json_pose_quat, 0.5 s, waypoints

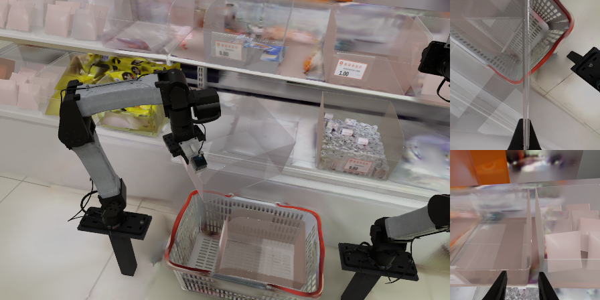R 237 -402 830, 98 -6 -21, -7 -99 -7, 36. L 93 183 515, 7 -7 -100, -57 82 -10, 3. Camera -555 11 1118, 76 8 -64, 14 -99 4
{"right": {"position": [0.237, -0.402, 0.830], "rotation": [0.003, -0.776, 0.051, -0.628], "gripper": 0.036}, "left": {"position": [0.093, 0.183, 0.515], "rotation": [0.023, -0.300, 0.953, -0.044], "gripper": 0.003}}

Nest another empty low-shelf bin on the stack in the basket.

{"left": {"position": [0.064, 0.141, 0.488], "rotation": [0.030, -0.079, 0.996, -0.033], "gripper": 0.000}}
